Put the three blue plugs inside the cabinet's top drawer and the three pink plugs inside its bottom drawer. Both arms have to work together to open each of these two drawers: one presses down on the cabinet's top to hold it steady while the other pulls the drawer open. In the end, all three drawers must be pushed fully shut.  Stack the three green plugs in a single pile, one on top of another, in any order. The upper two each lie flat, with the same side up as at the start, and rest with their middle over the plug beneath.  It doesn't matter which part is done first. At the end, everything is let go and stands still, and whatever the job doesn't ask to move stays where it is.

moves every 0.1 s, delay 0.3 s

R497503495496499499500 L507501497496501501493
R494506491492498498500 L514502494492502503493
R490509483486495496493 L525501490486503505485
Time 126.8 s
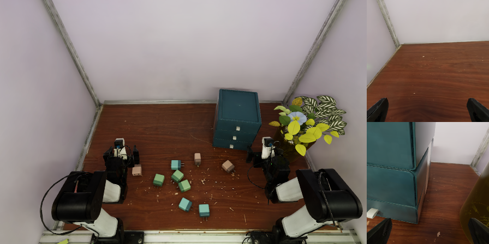C551 R589700376501526597600492501099 L430699374486523596599509513100

R486512478482493494493 L531502487482504506489
R482518474477491493492 L533507485477504507484
R480523473473490493500 L531514483473504509490
R479521473471489492494 L530519479470504509487
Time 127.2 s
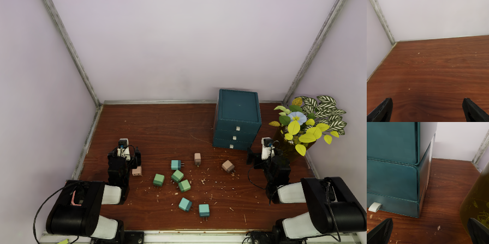C551 R587699372499533594599490504093 L438697371490530595599512506083

R478518473471488492500 L530520477470504509492
R475514473472487492495 L530517475471505508490
R473512474472486492500 L530514475472505508495
R472509476473485493500 L529512475473506507493
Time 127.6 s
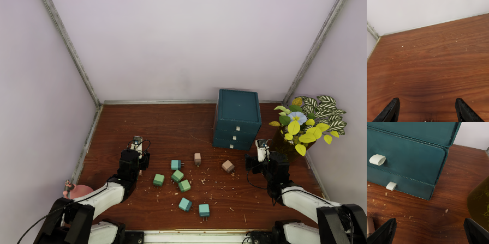C551 R581702366493553584598486517085 L451699368496551586598520493066

R472505478474484493500 L529513475474507507500
R471506481475484494500 L529513474474508507495
R469508481475483495500 L532512474474509506500
R469510483476482496500 L534509475474510504500
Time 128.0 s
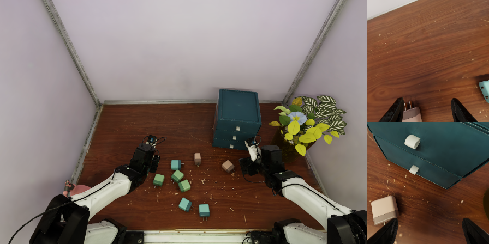C551 R572702362486572568593485534083 L463700362500570572595522478057

R469510484477482498500 L535508474475511503500
R473510486481483499500 L535508473475512502500
R478508487484486500500 L533507473476512501500
R485504488489489501500 L523505478481509501500
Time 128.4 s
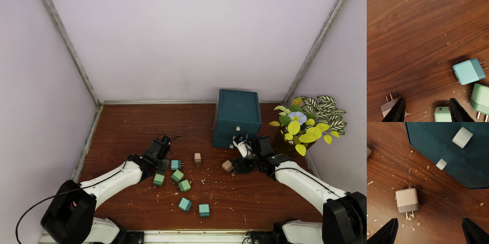C551 R562704359480586547585491551083 L475703357504584553590520462055

R490500491493493501500 L519504480484507500500
R494498493496495501500 L517503482486507500500
R495497496498497501500 L519502484487507500500
R495497497498497501500 L517500487489507500500
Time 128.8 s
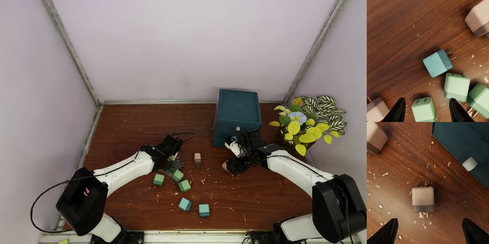C551 R558707357477591534580498560083 L484704352508593536585512450055

R495497498499497501500 L513500489491505500500
R496497498 L510499490492505500500
R497499498 L509500490493505500500
L510499491493505500500
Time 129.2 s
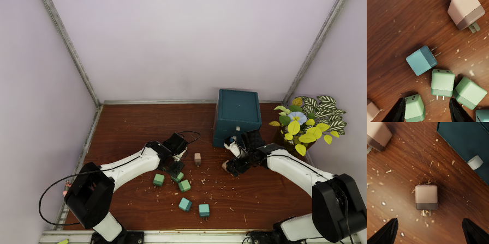C551 R557706356475591533579499562083 L489705349510596527583507444055

L511499492493505500500
L511499492493505500500
L508499493495504500500
L505499493496503500500
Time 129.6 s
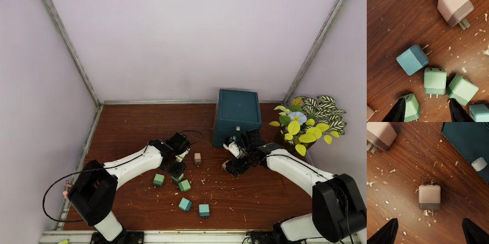C551 R556706356475591531578500563083 L491706348512597521581503441055

L503499495497502500500
L502498496
L502498496
L502498497
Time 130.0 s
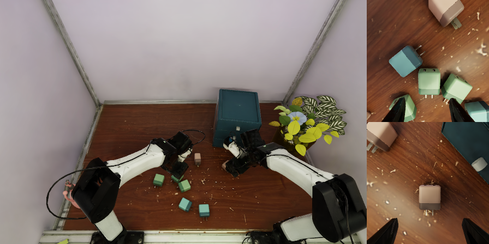C551 R556706356475591531578500563083 L493706347513597519579501439055

L502498498
L502499498
hold
hold
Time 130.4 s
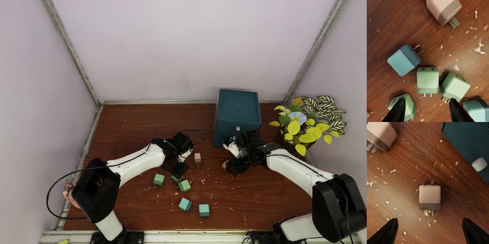C551 R556706356475591531578500563083 L493705346513598517579501438055

hold
hold
hold
R498512504 L501510503
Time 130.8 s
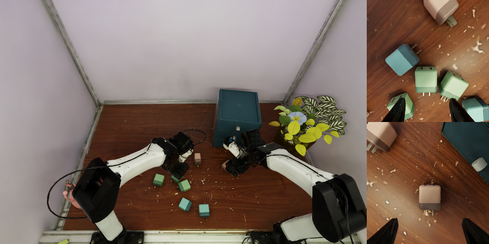C551 R556706356475591531578500563083 L493705346513598516578500438055

R495524508 L502520506
R493533510 L502526507
R493538508 L501529506
R494535507501502500500 L499521504
R495531509502503500500 L499512503
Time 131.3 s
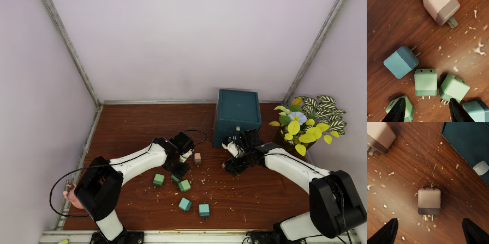C551 R555711358474592531577500564083 L495709347512598516578500438055

R497520507502503500500 L499506502
R500512505502503500500 L498505501
R503506501 L496505500
R504505498 L496505499
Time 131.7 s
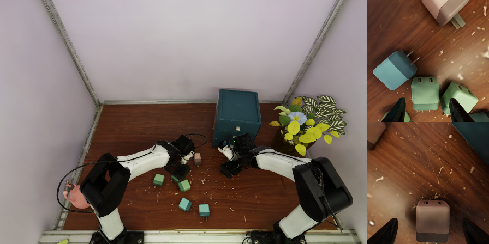C551 R552720360474592530577500564083 L495713348513598516578500437055

R505507496 L496504498
R505507495 L497502500
R504505496 L499508502
R503503498 L501514504
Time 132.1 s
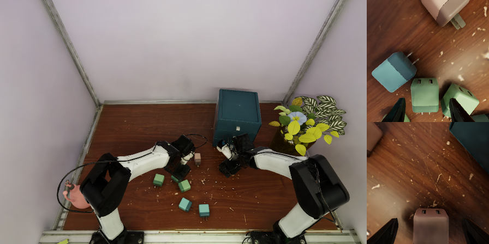C551 R552720361474591533577499563083 L495714347513598516578500437055

R502501500500500500460 L501519503
R501500500500500500460 L502521503
R501500500500500500462 L501513503
R500500500500500500482 L502506503
